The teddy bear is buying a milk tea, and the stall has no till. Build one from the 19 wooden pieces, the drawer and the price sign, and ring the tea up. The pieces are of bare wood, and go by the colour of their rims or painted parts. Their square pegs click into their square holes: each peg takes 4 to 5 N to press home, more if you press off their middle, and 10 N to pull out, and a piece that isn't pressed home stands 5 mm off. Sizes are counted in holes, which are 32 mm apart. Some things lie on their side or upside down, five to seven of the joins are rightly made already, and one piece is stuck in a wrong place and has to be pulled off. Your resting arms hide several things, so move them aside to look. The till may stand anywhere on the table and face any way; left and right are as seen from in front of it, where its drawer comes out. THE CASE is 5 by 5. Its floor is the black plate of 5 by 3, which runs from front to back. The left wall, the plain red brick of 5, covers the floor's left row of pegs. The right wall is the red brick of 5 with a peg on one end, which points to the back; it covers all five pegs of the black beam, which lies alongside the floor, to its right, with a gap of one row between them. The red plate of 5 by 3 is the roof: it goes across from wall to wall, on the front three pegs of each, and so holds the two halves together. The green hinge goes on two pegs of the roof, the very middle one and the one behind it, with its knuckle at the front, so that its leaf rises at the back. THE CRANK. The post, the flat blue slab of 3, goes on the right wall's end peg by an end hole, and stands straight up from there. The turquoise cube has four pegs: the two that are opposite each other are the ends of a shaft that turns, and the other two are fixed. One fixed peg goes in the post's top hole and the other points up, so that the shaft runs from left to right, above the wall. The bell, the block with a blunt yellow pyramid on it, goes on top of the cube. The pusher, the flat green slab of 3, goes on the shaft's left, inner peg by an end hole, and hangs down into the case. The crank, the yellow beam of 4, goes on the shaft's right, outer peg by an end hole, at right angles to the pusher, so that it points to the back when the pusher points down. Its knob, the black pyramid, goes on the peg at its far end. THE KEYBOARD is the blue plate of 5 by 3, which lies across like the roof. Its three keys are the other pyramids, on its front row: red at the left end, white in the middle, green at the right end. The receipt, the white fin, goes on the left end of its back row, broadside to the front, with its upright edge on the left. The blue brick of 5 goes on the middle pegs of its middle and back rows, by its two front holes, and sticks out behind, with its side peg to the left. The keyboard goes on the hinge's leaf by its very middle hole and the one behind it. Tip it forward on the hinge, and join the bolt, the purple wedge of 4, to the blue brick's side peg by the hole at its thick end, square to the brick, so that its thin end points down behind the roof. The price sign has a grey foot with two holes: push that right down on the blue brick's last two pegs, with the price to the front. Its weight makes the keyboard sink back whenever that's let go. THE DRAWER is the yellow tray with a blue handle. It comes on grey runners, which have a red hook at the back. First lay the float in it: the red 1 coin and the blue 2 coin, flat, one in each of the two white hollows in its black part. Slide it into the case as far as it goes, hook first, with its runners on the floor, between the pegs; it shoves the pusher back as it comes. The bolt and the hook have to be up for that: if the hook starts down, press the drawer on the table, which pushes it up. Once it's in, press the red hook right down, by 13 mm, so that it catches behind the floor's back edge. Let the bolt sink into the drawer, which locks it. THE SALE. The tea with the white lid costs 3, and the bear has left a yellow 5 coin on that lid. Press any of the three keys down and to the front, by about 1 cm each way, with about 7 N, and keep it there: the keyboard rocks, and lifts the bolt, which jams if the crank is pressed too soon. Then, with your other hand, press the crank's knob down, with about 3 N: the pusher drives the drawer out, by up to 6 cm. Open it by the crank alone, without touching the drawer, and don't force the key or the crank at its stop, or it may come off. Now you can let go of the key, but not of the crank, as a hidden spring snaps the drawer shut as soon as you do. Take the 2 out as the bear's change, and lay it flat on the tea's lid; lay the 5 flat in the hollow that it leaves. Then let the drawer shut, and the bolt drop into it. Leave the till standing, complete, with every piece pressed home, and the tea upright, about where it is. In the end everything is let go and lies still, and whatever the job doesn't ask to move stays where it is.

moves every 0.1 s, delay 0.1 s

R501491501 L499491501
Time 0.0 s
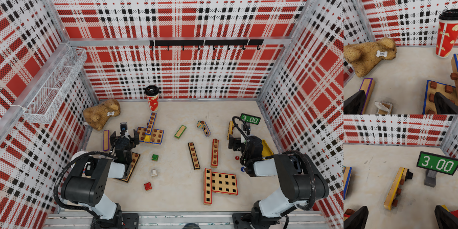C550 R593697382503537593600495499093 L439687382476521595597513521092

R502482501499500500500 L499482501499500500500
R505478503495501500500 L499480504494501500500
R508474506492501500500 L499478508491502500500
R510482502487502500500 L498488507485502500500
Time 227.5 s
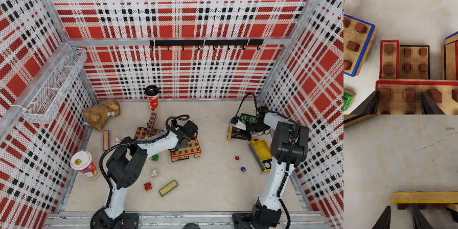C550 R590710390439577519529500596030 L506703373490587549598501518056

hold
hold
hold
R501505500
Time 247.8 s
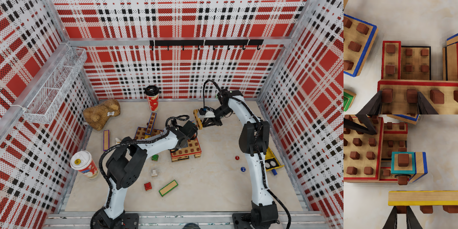C550 R546696397435575488480499598013 L506703374490586550598501519045

R503501501 L497517491494501503490
R503501501 L497517491494501503490
R503501501 L497517491494501503490
R503501501 L497517491494501503490
R503501501 L497517491494501503490
R502501501 L497517491494501503490
L496517491494501503490
L497517491494501503490
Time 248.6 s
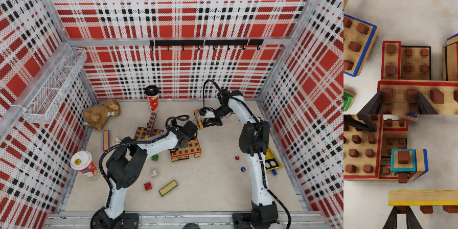C550 R546697397437577488480499598013 L506703374490586550598501519045

L497517491494501503490
L496517491494501503490
L496517492494501503490
R499498500 L497517491494501503490
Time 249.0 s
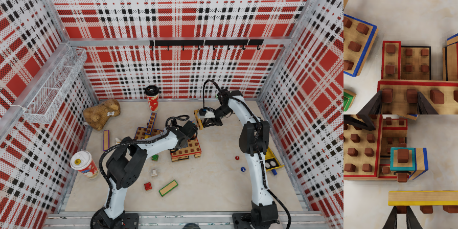C550 R546697397437577488480499598013 L506703374490586550598501519045

R497497500 L497517491494501503490
R495497500 L497517491494501503490
R495497501 L497517491494501503490
R494497501 L496517491494501503490
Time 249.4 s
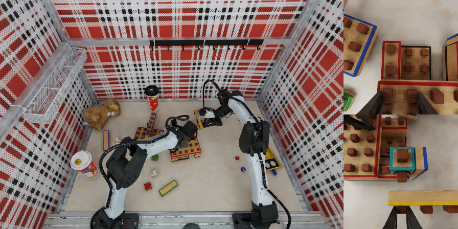C550 R546697397437577488481499598013 L506703374490586550598501519045

R493497500 L497517491494501503490
R493497500 L497517492494501503490
R494497501 L497517491494501503490
R496497501 L497517491494501503490
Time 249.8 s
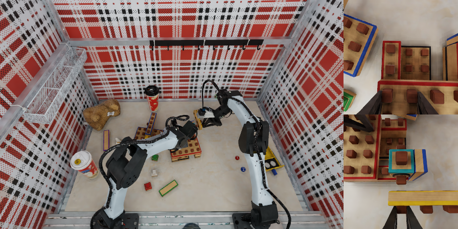C550 R545697397437577488481500598013 L506703374490586550598501519045

R497497501 L497517492494501503490
R497497501 L497517491494501503490
R497497501 L496517491494501503490
R497497501 L497517491494501503490
R497497501 L497517491494501503490
R498498501 L496517491494501503490
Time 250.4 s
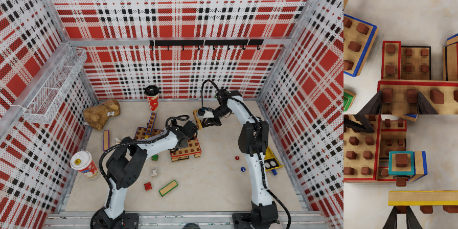C550 R545697397437577489481499598013 L506703374490586550598501519045

L497517492494501503490
L497517491494501503490
L496517491494501503490
R497500498 L497517491494501503490
R493500497499499500490 L497517491494501503490
R492500496 L496517491494501503490
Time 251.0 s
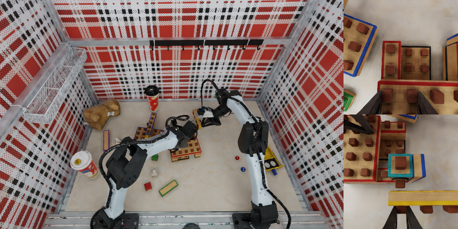C550 R544697397437577489481499598013 L506703374490586550598501519045

R491500495499498500490 L496517491494501503490
R493500495 L497517491494501503490
R492500495 L497517491494501503490
R490499494499498502490 L497517491494501503490
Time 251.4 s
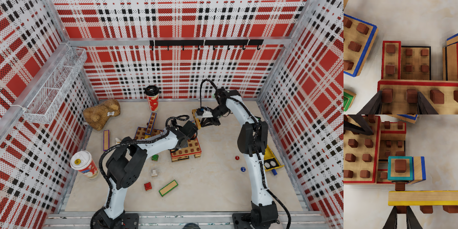C550 R543697397438578489480498598013 L506703374490586550598501519045

R488498493498497503490 L497517491494501503490
R489499494498498503490 L497517491494501503490
R491499495499498503490 L496517491494501503490
R494501495498499503490 L497517491494501503490
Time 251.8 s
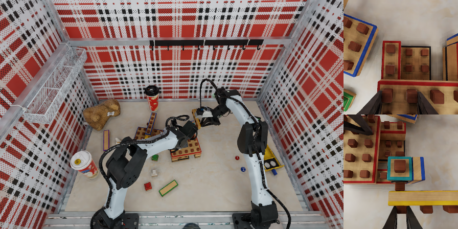C550 R543696398438578489480498598013 L506703374490586550598501519045

R496501496498499502490 L497517491494501503490
R498501497 L497517491494501503490
R498501497 L497517491494501503490
R498501497 L496517491494501503490
R498503496 L496517491494501503490
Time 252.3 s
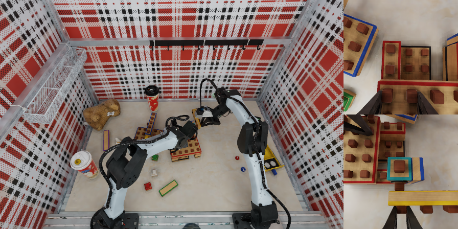C550 R543696398438578490480497598013 L506703374490586550598501519045

R498504496497500502490 L497517491494501503490
R498504496497500502490 L497517491494501503490
R498504496497500502490 L497517491494501503490
R498504496498499502490 L496517491494501503490
R498504496498499502490 L497517491494501503490
R498504496498499502490 L497517491494501503490
R498504496 L496517491494501503490
R498503496 L496517491494501503490
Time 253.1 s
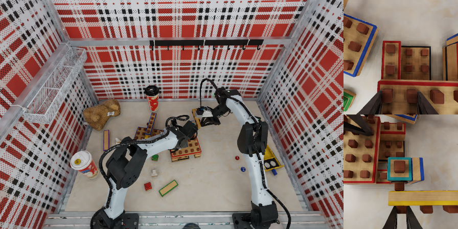C550 R543696397438578489480498598013 L506703374490586550598501519045

R498501497 L496517491494501503490
R497500498 L497517491494501503490
R497500499 L497517491494501503490
R497500498 L497517491494501503490
R497499498 L497517491494501503490
R498500498 L496517491494501503490
R497499498 L497517491494501503490
R497499498 L497517491494501503490
R497499498 L496517492494501503490
R497499498 L497517491494501503490
R497499498 L497517491494501503490
R498499498 L497517491494501503490
R498499498 L497517491494501503490
R497498499 L497517491494501503490
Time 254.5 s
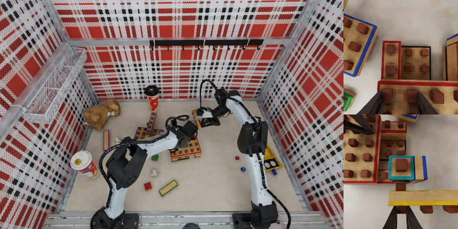C550 R543697397438578488481499598013 L506703374490586550598501519045

R498498499 L497517491494501503490
R498498499 L496517491494501503490
R501499500500500501490 L496517491494501503490
R504500501 L497517491494501503490
R507500502 L497517491494501503490
R509500502 L497517491494501503490
R510500501 L497517491494501503490
R512500502 L497517492494501503490
R511500502 L496517491494501503490
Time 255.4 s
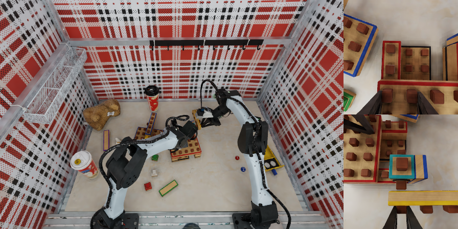C550 R545697397438577488480499598013 L506703374490586550598501519045

R508500502 L497517491494501503490
R500501500 L497517491494501503490
R495502498 L497517491494501503490
R493502497 L497517491494501503490
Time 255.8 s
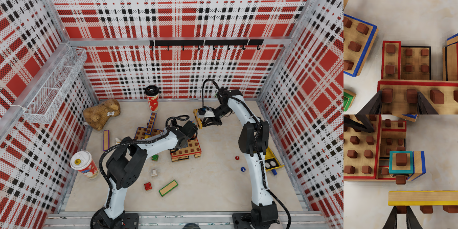C550 R546696398437577489480498598013 L506703374490586550598501519045

R493502498 L497517491494501503490
R497500499 L497517491494501503490
R503498501 L497517491494501503490
R508498503 L497517491494501503490
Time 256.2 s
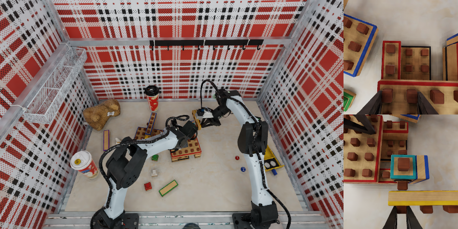C550 R544697397438577488479499598013 L506703374490586550598501519045

R511498503 L497517491494501503490
R509498502 L497517491494501503490
R509498502 L497517491494501503490
R506499502 L497517491494501503490
R505499502 L496517491494501503490
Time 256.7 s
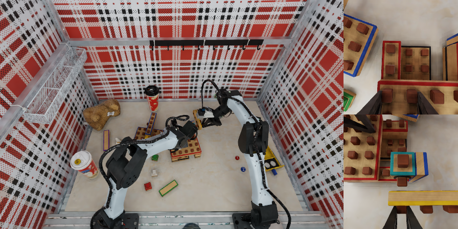C550 R545697397437577488480499598013 L506703374490586550598501519045

R505499502 L496517491494501503490
R504499501 L497517491494501503490
R504500501 L497517491494501503490
R505500501 L497517492494501503490
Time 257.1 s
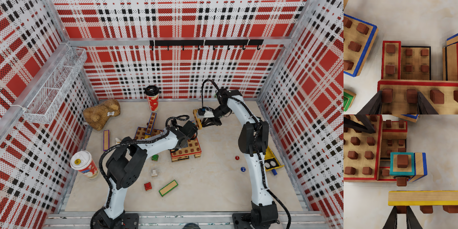C550 R545696397437577488480499598013 L506703374490586550598501519045

R505500501 L497517491494501503490
R505500501 L497517491494501503490
R505500501 L497517491494501503490
R505501501 L496517491494501503490
R504501501 L496517491494501503490
R505501501 L497517491494501503490
R504501501 L497517491494501503490
R505501501 L497517491494501503490
R504501501 L497517491494501503490
R505501501 L496517491494501503490
R505501501 L497517491494501503490
R505501501 L497517491494501503490
R505501501 L497517491494501503490
R505500501 L497517491494501503490
R505501501 L497517491494501503490
R505501501 L496517491494501503490
R504501501 L496517491494501503490
R505501501 L497517491494501503490
R503501501500501501490 L497517491494501503490
R502501501 L497517491494501503490
R500501502 L497517491494501503490
R499498503 L497517491494501503490
R499497503501501502490 L497517491494501503490
R500497503 L496517491494501503490
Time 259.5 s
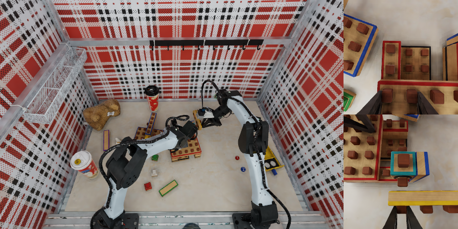C550 R545697397437577488480499598013 L506703374490586550598501519045

R500497503 L496517491494501503490
R501498502 L497517491494501503490
R502498501 L497517491494501503490
R502498501 L497517491494501503490
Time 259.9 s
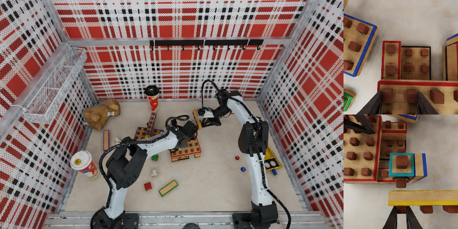C550 R544697397436576488480498598013 L506703374490586550598501519045

R502498501 L497517491494501503490
R502498501 L497517492494501503490
R502498501 L496517491494501503490
R502498501 L497517491494501503490
R502498501 L497517491494501503490
R502497501 L497517491494501503490
R502497501 L497517491494501503490
R502497501 L497517491494501503490
R502497502 L497517491494501503490
R502497502 L497517491494501503490
R502497501 L497517491494501503490
R502497501 L497517491494501503490
R502497501 L497517491494501503490
R502497501 L497517491494501503490
R502497501 L496517491494501503490
R502497501 L497517491494501503490
R501497501 L496517491494501503490
R500498501 L497517491494501503490
R500497501 L497517491494501503490
R500497501 L497517491494501503490
R500497501 L496517491494501503490
R500497501 L497517491494501503490
R500497500 L496517491494501503490
R500497500 L497517491494501503490
R500497500 L497517491494501503490
R500498500 L497517491494501503490
R500498500 L497517491494501503490
R500498500 L497517491494501503490
R500498500 L497517491494501503490
R500498500 L497517491494501503490
R500498500 L497517491494501503490
R500497500 L496517491494501503490
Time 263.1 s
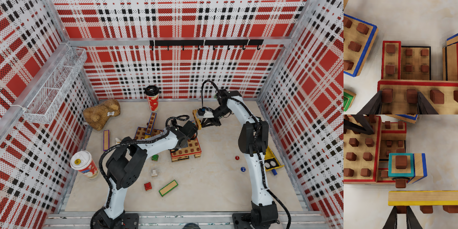C550 R544697397436576488481499598013 L506703374490586550598501519045

R500497501 L497517491494501503490
R500496501 L497517491494501503490
R500496501 L497517491494501503490
R500496501 L496517491494501503490
R500496501 L496517492494501503490
R500496501 L497517491494501503490
R500496501 L497517491494501503490
R500496501 L497517491494501503490
R500496501 L496517491494501503490
R500497500 L497517491494501503490
R500498499 L497517491494501503490
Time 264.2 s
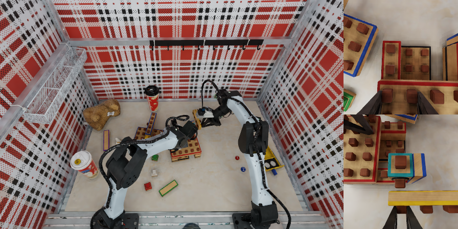C550 R544697397436576489481499598013 L506703374490586550598501519045

R500498499 L497517491494501503490
R500498499 L497517491494501503490
L496517491494501503490
L496517491494501503490
L497517491494501503490
L497517491494501503490
L497517491494501503490
R499500499 L496517492494501503490
R499501499499500498490 L497517491494501503490
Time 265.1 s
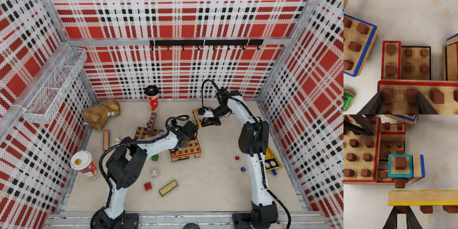C550 R544696398436576489481498598013 L506703374490586550598501519045

R499503499 L497517491494501503490
R501502499 L497517491494501503490
R500502500 L496517491494501503490
R500503500 L497517491494501503490
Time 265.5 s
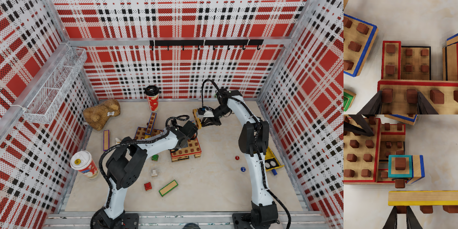C550 R544696397436576489481498598013 L506703374490586550598501519045

R501503500 L497517491494501503490
R501503500 L497517491494501503490
R500503500 L496517491494501503490
R500503500 L496517491494501503490
R500503500 L497517491494501503490
R500503500 L497517491494501503490
R501503500 L497517491494501503490
R500504500 L497517491494501503490
R500504500 L497517491494501503490
R501504500 L497517491494501503490
R500504500 L497517491494501503490
R500504500 L497517491494501503490
R500504500 L496517491494501503490
R500504500 L497517491494501503490
R500504500 L497517491494501503490
R500504500 L497517491494501503490
R501504500 L496517491494501503490
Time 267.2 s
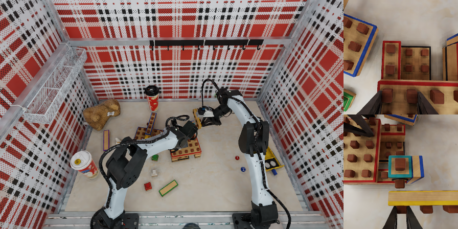C550 R544696398436576489482498598013 L506703374490586550598501519045

R501505499 L497517491494501503490
R501505499 L496517491494501503490
R501506499 L497517492494501503490
R501506499 L497517491494501503490
R500506499 L497517491494501503490
R500506499 L496517491494501503490
R500506499 L497517491494501503490
R500506499 L497517491494501503490
R500506499 L497517491494501503490
R500506499 L496517492494501503490
R501506499 L497517491494501503490
R501506499 L497517491494501503490
R501506499 L497517491494501503490
R501506499 L496517491494501503490
R501506499 L497517491494501503490
R501506499 L497517491494501503490
R501506499 L496517491494501503490
R501506499 L497517491494501503490
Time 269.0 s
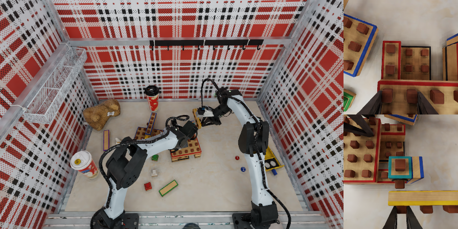C550 R544695397437577489481498598013 L506703374490586550598501519045

R500505499 L497517491494501503490
R500504500 L496517491494501503490
R500503501 L497517491494501503490
R500503501 L497517491494501503490
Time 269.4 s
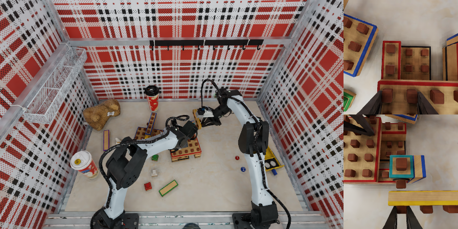C550 R544696397437577489481499598013 L506703374490586550598501519045

R500503501 L497517491494501503490
R500503501 L497517491494501503490
R500503501 L497517492494501503490
R500503501 L497517491494501503490
R500503501 L497517491494501503490
R500503501 L497517491494501503490
R500502501 L496517492494501503490
R500503500 L497517491494501503490
R500502500 L497517491494501503490
R500503500 L497517491494501503490
R500503500 L497517491494501503490
R500503500 L497517491494501503490
R500503500 L497517491494501503490
R500503500 L497517491494501503490
R500503500 L497517491494501503490
R500503500 L497517491494501503490
R500503500 L496517491494501503490
R500503500 L496517492494501503490
R500503500 L497517491494501503490
R500502500 L497517491494501503490
R500502500 L497517491494501503490
R500503500 L497517491494501503490
R500502500 L496517491494501503490
R500502500 L497517491494501503490
R500502500 L497517491494501503490
R500502500 L497517491494501503490
R500503500 L497517491494501503490
R500502500 L497517491494501503490
L496517492494501503490
L496517491494501503490
L497517491494501503490
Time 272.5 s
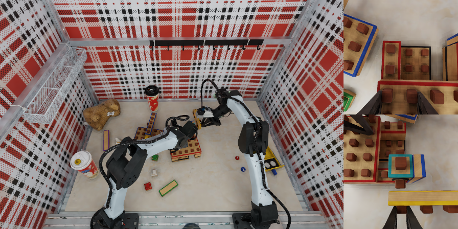C550 R544697397437577489481499598013 L506703374490586550598501519045

L497517491494501503490
R497500498 L497517491494501503490
R494500497500498500490 L497517491494501503490
R492500496 L497517491494501503490
R492500496 L497517491494501503490
R493499497 L497517491494501503490
R493499496 L497517491494501503490
